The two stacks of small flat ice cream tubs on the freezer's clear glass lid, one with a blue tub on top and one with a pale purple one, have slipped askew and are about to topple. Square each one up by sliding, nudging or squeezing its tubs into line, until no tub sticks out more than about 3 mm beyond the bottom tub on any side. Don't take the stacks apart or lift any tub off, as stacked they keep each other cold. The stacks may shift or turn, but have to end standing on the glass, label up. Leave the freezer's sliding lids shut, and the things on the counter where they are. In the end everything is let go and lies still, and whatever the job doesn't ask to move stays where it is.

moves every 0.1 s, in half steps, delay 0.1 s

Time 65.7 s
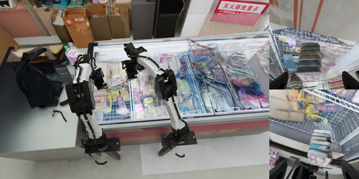C561 R478711397460591505536521409093 L445716385532593518464495593093

R517486494506508481500 L493456469490496513500
R518500500500508486500 L493472473493496507500
R516504498497506490500 L496472481497498506500
R512502497497504492500 L497470488
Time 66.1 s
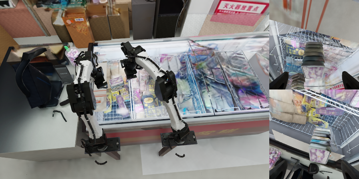C561 R478707396465593510536523410093 L445713383526596512464498593093

R510504499499504492500 L497470492
R508504499499502494500 L498472496506498503500
R506510499 L500476500506498501500
R502510498 L502488500
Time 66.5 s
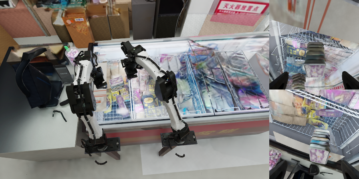C561 R479706396468594511536523409093 L444710381524596512463497593093

R500508500 L502498502
R498508500 L502504502
R498510500 L502504500
R498510500 L502504502
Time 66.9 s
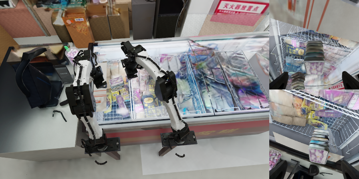C561 R480706396468594511536522409093 L444708381524596514463496593093

R498510500 L502504502
R498510500 L502504502
R498510500 L502504502
R498510500 L500504502
R498508500
R498506500 L500504502
R498504500 L500504502
hold
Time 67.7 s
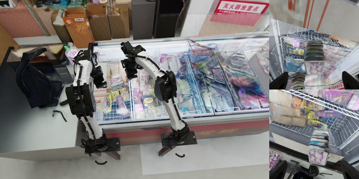C561 R480707396469595510536521409093 L444708381524596514463496593093

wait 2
R510490499498502500500 L514494504502504500500
R522480499498506498500 L526484505502508500500
R555474498496512496500 L559476511506518501500
R583466497497520494500 L585470512508526501500
R619460498495528491500 L617476512510534503500
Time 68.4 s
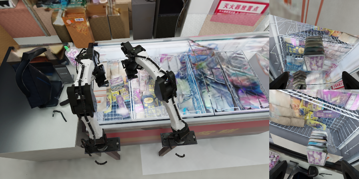C561 R481708395470595508535519408093 L450706383524596515468493595093

R649448497497534490500 L635478514510538503500
R665438497499538490500 L651484519514542504500
R670444491499540488500 L656492526516544504500
R671460487498540486500 L656506530516544504500
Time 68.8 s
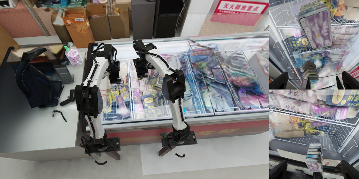C561 R502706396477597509520514403093 L474701385528595516492486599093

R671474483496540483500 L659512538517546506500
R665484483494538485500 L652516542519544506500
R659486482494536485500 L646518543522544505500
R639490482496532485500 L625524537520542504500
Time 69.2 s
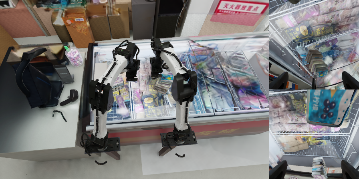C561 R527705397485598509500509400093 L502701388532594515517479596093

R623492478497528488500 L609528535520538504500
R591496478499520490500 L577534531515530506500
R569498482501514492500 L556536525513522506500
R541490491505508494500 L528528519509514505500
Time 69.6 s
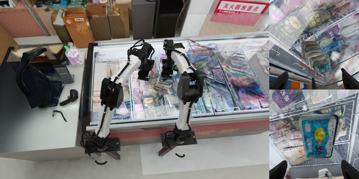C561 R544709395492600505486504401093 L520705391534593515533473590093

R527480497509504495500 L510520519507508505500
R518474502512502497500 L506510521508506503500
R518472502512502497500 L504510519508506503500
R516472500510502497500 L500514514506506503500
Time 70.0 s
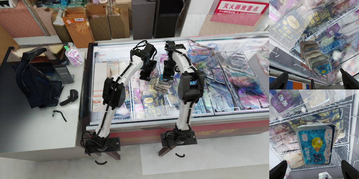C561 R546711394493600504485502401093 L522706392534593515536472589093

R516472500510502497500 L501516512506504503500
R514474500508502499500 L501514512504504502500
R512486501 L501512510
R506498501 L499512506
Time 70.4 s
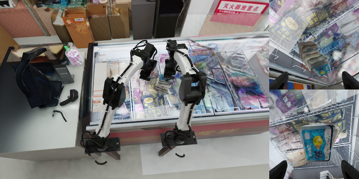C561 R548707394494599508483507402093 L522707393533593516538471588093

R500504500 L500502504
R498504500 L500492504
R498504500 L500492502
R498504500 L498492500
